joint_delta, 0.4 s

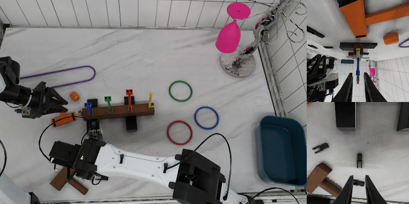R joints 73 129 106 -61 14 68, 170 125 53, 26 3 -97, 9 -100 0, 26. L joints 11 109 76 -67 46 -80, 331 247 107, 3 -73 -68, 100 8 -4, 23. Camera 0 11 849, 42 -7 -90, -3 -100 6

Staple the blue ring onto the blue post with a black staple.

R494508460551500494501 L500500500500500500501
